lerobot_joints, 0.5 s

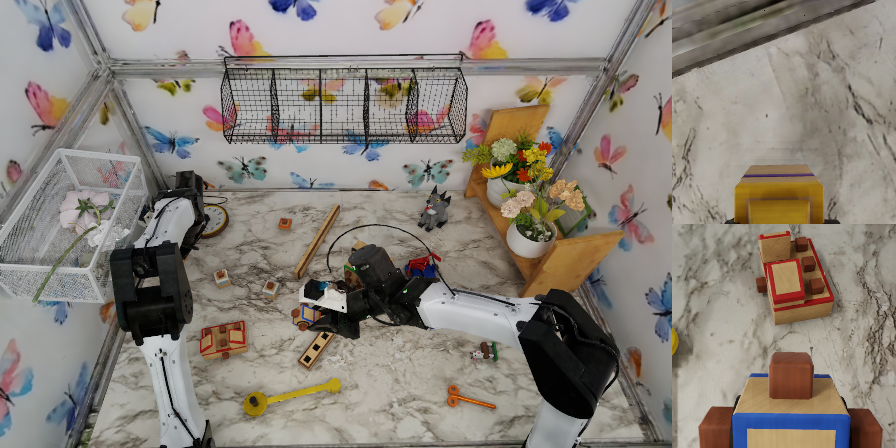R joints 44 104 67 -6 -34 -28, 256 105 126, 1 82 -57, 100 -1 0, 31. L joints 8 128 107 -53 -25 -58, 471 452 81, 18 46 -87, 94 -35 0, 31. Camera -120 62 867, 65 0 -76, -1 -100 0
{"right_j1.pos": 43.5, "right_j2.pos": 104.2, "right_j3.pos": 67.2, "right_j4.pos": -5.9, "right_j5.pos": -33.8, "right_j6.pos": -27.8, "right_grip.pos": 33, "left_j1.pos": 8.3, "left_j2.pos": 127.9, "left_j3.pos": 106.6, "left_j4.pos": -53.4, "left_j5.pos": -24.6, "left_j6.pos": -57.9, "left_grip.pos": 32}

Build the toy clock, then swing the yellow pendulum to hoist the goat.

{"right_j1.pos": 43.5, "right_j2.pos": 104.2, "right_j3.pos": 67.2, "right_j4.pos": -5.9, "right_j5.pos": -33.8, "right_j6.pos": -27.8, "right_grip.pos": 16, "left_j1.pos": -1.4, "left_j2.pos": 100.5, "left_j3.pos": 78.9, "left_j4.pos": -59.2, "left_j5.pos": -21.8, "left_j6.pos": -48.5, "left_grip.pos": 16}
